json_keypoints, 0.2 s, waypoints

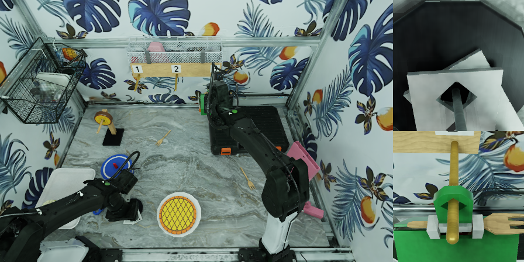R 520 -140 297, 90 -2 -44, -1 -100 2, 47. L 151 203 22, -1 -9 -100, -1 -100 9, 55. Camera -127 -58 898, 63 0 -78, -1 -100 0
{"right": {"points": [412.5, -137.6, 349.9, 520.8, -106.7, 296.7, 520.0, -173.7, 298.2]}, "left": {"points": [152.5, 213.3, 142.0, 150.5, 165.1, 25.8, 151.3, 240.2, 19.1]}}

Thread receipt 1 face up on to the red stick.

{"right": {"points": [412.5, -137.6, 349.9, 520.9, -106.2, 296.6, 520.0, -174.3, 298.2]}, "left": {"points": [153.2, 212.5, 143.0, 152.7, 164.2, 26.8, 153.4, 240.0, 20.1]}}
